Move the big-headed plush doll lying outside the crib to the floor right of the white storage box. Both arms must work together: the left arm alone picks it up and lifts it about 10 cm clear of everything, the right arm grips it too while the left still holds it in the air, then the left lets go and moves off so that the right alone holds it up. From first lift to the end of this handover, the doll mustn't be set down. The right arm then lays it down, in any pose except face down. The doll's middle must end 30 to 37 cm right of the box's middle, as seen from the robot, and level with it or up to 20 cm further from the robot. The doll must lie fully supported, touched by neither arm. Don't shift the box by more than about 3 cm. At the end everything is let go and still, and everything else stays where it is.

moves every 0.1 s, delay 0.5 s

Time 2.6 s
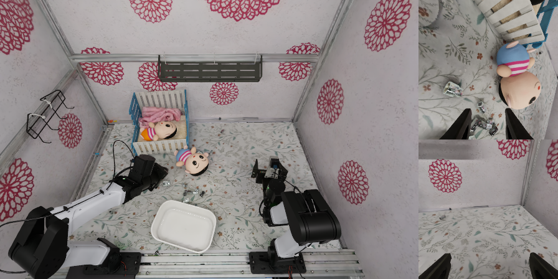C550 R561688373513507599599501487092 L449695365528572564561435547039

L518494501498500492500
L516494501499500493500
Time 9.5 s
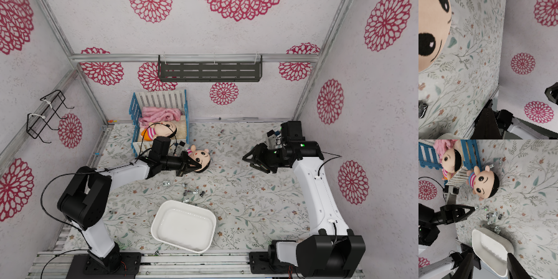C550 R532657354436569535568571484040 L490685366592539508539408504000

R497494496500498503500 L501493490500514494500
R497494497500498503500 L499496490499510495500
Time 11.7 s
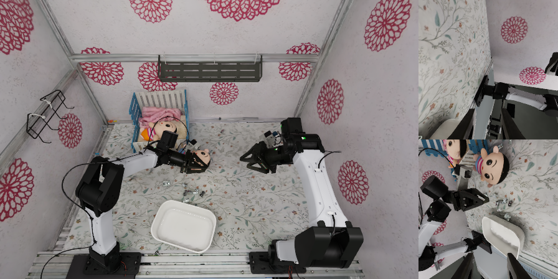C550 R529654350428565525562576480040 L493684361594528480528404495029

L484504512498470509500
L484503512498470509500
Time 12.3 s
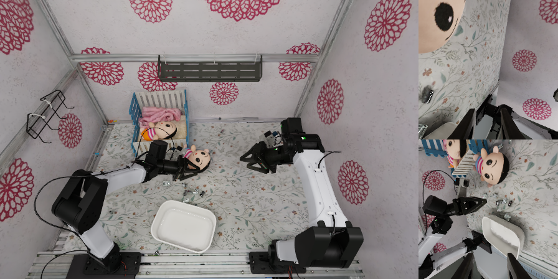C550 R529654350428565525562576480040 L485688362590542510541410513029

L480509512497469509500
L479510510497469509500
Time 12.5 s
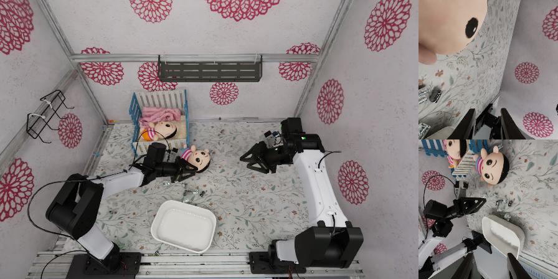C550 R529654350428565525562576480040 L483689363586547521544412521029

L483506507498476507500
L483505507498477507500
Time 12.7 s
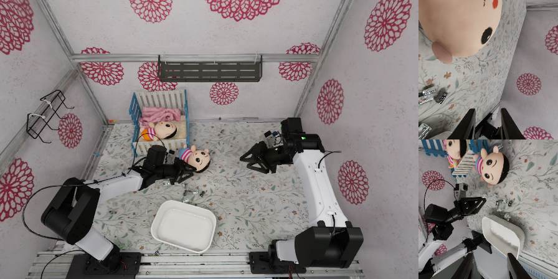C550 R529654350428565525562576480040 L481691363580552530545415527029

L483505507499478506500
L485504506499479506500
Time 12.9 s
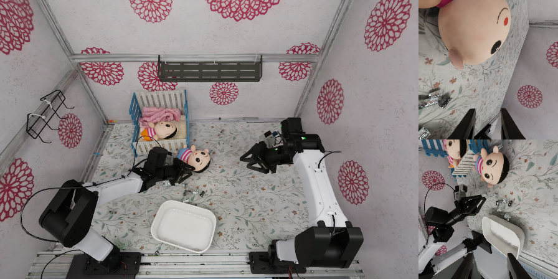C550 R529654350428565525562576480040 L480692365573556538545418534029

L488500505500484504500
L488500506500485504500
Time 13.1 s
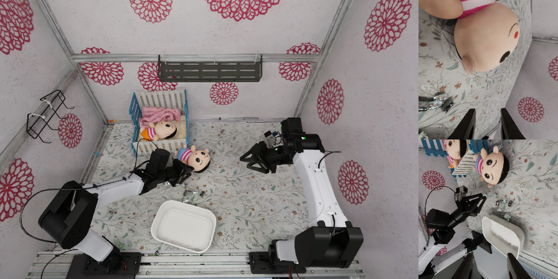C550 R529654350428565525562576480040 L478694366566560545544421541029

L489500507500484504500
L490500508500483505500
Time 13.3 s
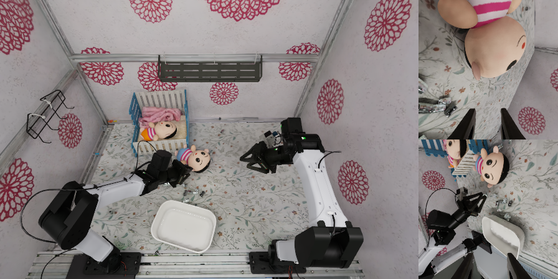C550 R529654350428565525562576480040 L476696367560563549543423547029

L491501508500483505500
L492501507501486504500
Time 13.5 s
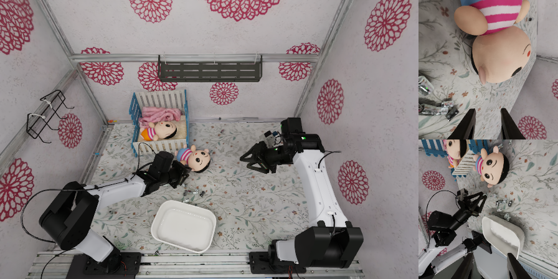C550 R529654350428565525562576480040 L475698367554566552542425551029

L492501505501489503500
L494499504501492503500
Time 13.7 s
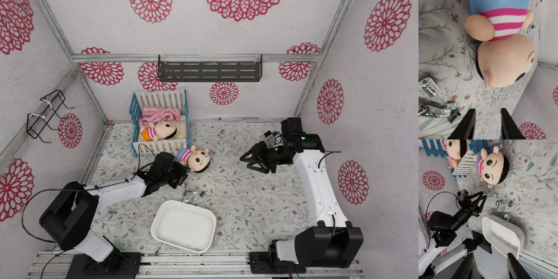C550 R529654350428565525562576480040 L474699368550567554541426554029

L496498503502494502500
L497498503502495502500
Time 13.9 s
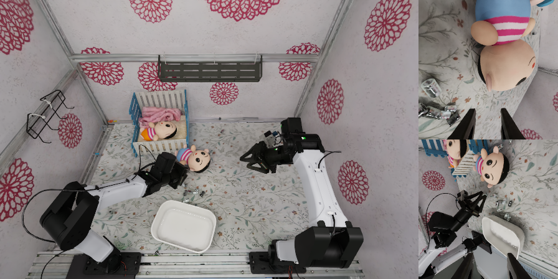C550 R529654350428565525562576480040 L473699369546569556539427557029

L497498503502496501500
L498498502502497501500
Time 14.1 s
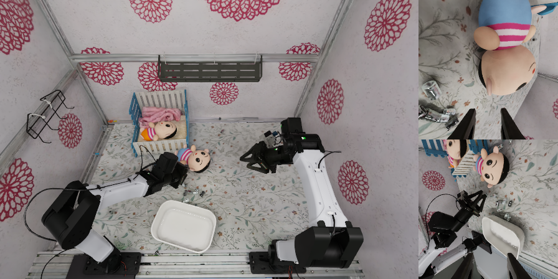C550 R529654350428565525562576480040 L472699369542570558537428559029

L498498502501497501500
L499498501
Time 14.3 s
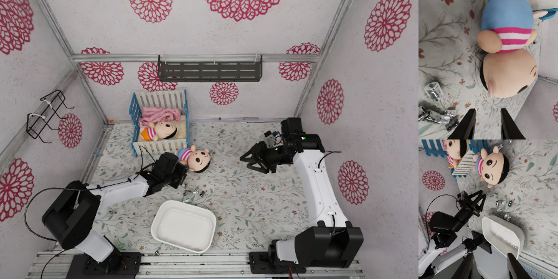C550 R529654350428565525562576480040 L472700369541570558537429560029

L500498501
hold
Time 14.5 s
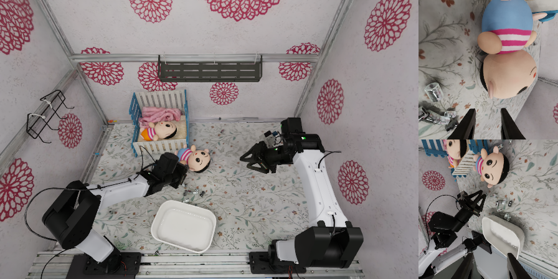C550 R529654350428565525562576480040 L472700370540570559536429560029

hold
hold
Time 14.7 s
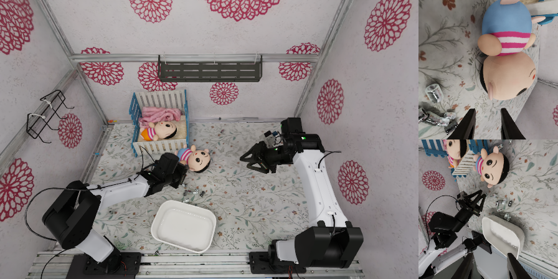C550 R529654350428565525562576480040 L471700370538570560536429560029

hold
hold
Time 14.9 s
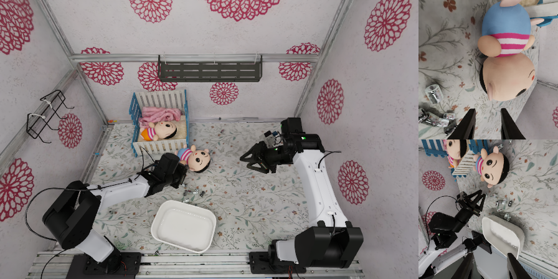C550 R529654350428565525562576480040 L471699370537570561535429560029

L505505503501499499494
L510511506503498499494
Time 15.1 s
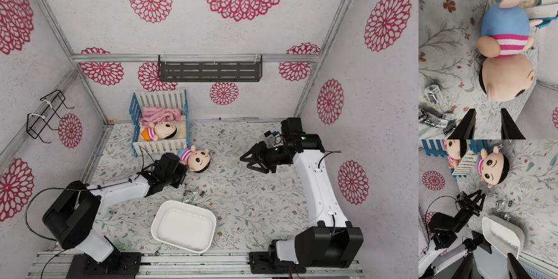C550 R529654350428565525562576480040 L471699370537570561535429560029

L513515510504497498500
L513514512504497498500
L509507512504497497500
L507502512504498497500
L507499512504499497500
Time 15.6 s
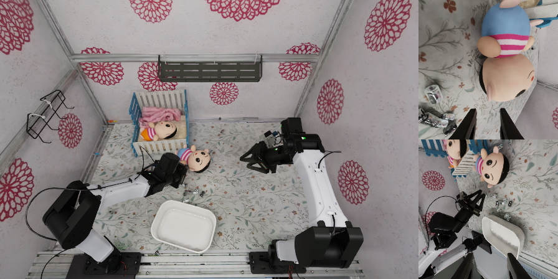C550 R529654350428565525562576480040 L471700370536570561535429561026

L507499510504499498500
L506502509503499498500
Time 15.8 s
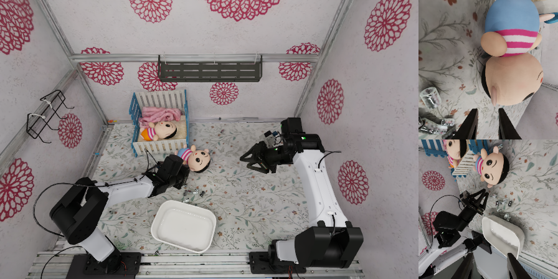C550 R529654350428565525562576480040 L473704371536570562535429561024

L505503509
L505503507
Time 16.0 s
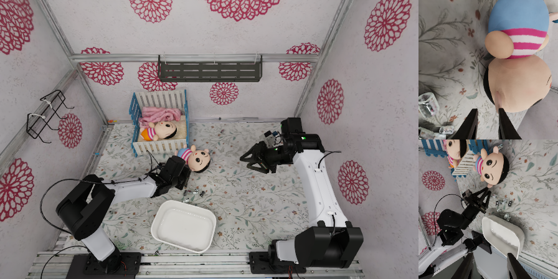C550 R529654350428565525562576480040 L474706372535570562534429561024

L504501506
L502500505
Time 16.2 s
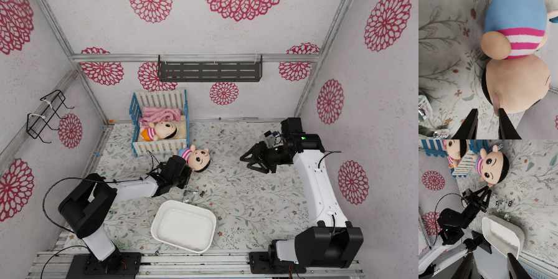C550 R529654350428565525562576480040 L475706373535569563533428560024

L502499504
L502499504
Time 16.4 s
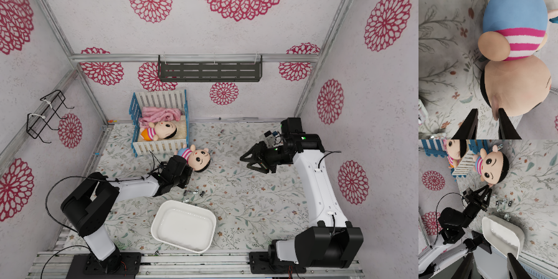C550 R529654350428565525562576480040 L476707374535569564533427560024

L502499504
L502499505501500499493
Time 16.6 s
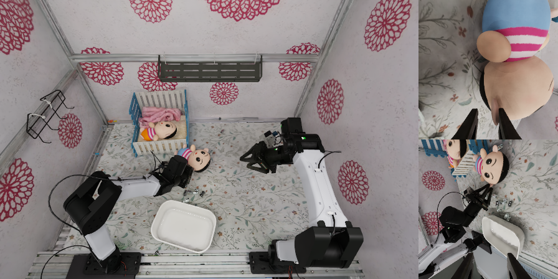C550 R529654350428565525562576480040 L476708375535568564533427560024

L501499505501500500493
L501499503501500500488
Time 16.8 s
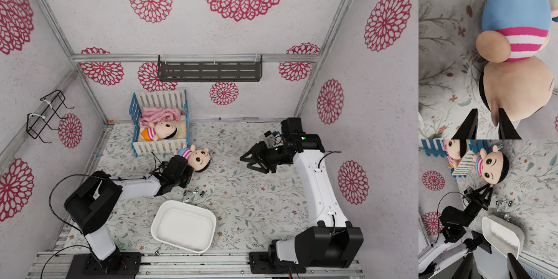C550 R529654350428565525562576480040 L477708375535568564533427560024

L501500501501500500489
L500501500501500500491
